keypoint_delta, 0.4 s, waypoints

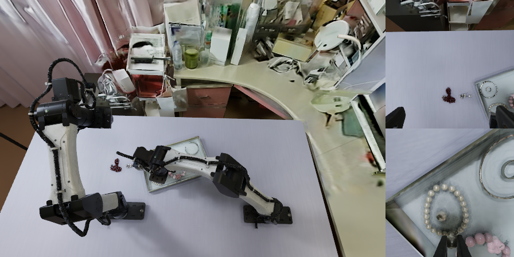R -135 918 261, -13 99 3, 22 0 97, 11. L -338 654 392, -1 88 47, 100 2 -2, 94. Camera 967, 1 88 48, 100 -1 0

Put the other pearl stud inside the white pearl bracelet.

R496514499504500508499501487 L500500500505500500496499500
